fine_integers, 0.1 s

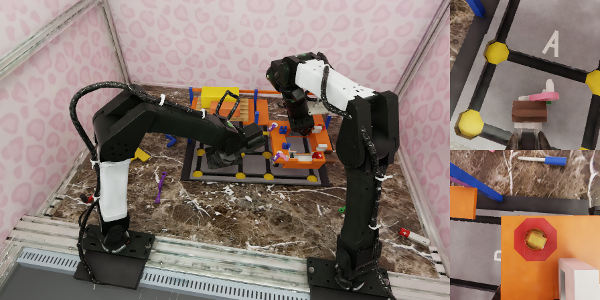R 367 -182 169, 22 -37 -90, -97 -19 -16, 31. L 291 69 73, 54 23 -81, 38 -92 -1, 17. Camera -278 -32 746, 67 10 -74, 15 -99 0
36718,-18167,16932,22283,-19020,6324,3093,29063,6938,7319,-28220,-5549,-9073,1667

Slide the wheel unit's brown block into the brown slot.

36710,-18175,16921,22281,-19018,6326,0,28300,6659,9632,-29497,-2201,-7690,0
